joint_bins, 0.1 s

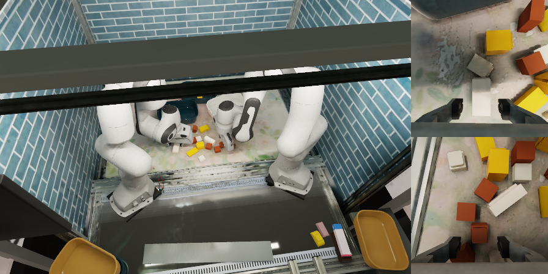R joints -20 15 12 -160 -31 174 18, 220 -87 50, 0 0 -100, 98 21 0, 52. L joints 13 10 -1 -171 -6 181 23, 231 176 49, 0 0 -100, -22 -97 0, 51. Camera -571 113 1191, 59 -8 -81, -13 -99 0

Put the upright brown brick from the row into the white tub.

132 132 123 130 122 130 133 172 129 133 127 130 128 131 128 172
